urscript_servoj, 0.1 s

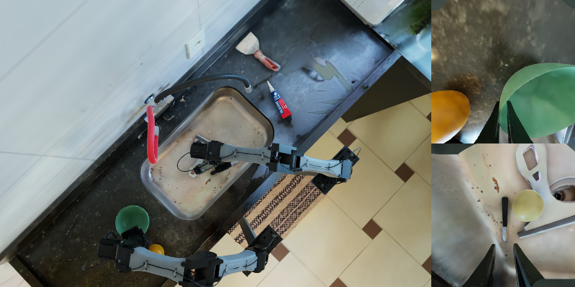R joints 38 154 128 -71 -11 -35, 355 83 107, -22 7 -97, 93 -30 -23, 31. L joints 37 134 116 -67 4 -35, 383 511 211, 10 0 -99, 95 -30 10, 13. Camera 350 117 1409, 6 -6 -100, -71 -71 0
servoj([0.6573, 2.6875, 2.2321, -1.2441, -0.1893, -0.6172]) # right
rq_move(169) # right
servoj([0.6542, 2.3450, 2.0244, -1.1681, 0.0695, -0.6160]) # left
rq_move(220) # left

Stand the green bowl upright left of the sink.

servoj([0.6649, 2.7060, 2.1251, -1.1249, -0.1889, -0.6066]) # right
rq_move(173) # right
servoj([0.6543, 2.3467, 2.0389, -1.1804, 0.0693, -0.6159]) # left
rq_move(176) # left
